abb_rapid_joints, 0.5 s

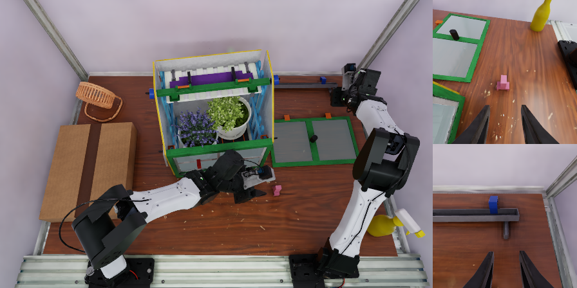R joints -18 135 105 -17 -9 -12, 593 -458 58, 69 -5 -72, -4 -100 3, 34. L joints -53 106 60 7 27 17, 227 -127 92, 4 -83 -56, -99 -9 6, 42. Camera 9 11 875, 42 0 -91, -2 -100 -1
T_ROB_R: MoveAbsJ [-17.7,134.9,104.6,-16.7,-9.1,-12.0], vmax, fine, tool0;
T_ROB_R: g_MoveTo 34.5;
T_ROB_L: MoveAbsJ [-52.6,106.4,60.1,7.4,27.0,17.0], vmax, fine, tool0;
T_ROB_L: g_MoveTo 42.4;

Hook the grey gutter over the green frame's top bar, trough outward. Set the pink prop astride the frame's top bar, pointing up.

T_ROB_L: MoveAbsJ [-53.5,109.3,60.4,11.3,25.2,19.4], vmax, fine, tool0;
T_ROB_L: g_MoveTo 42.1;
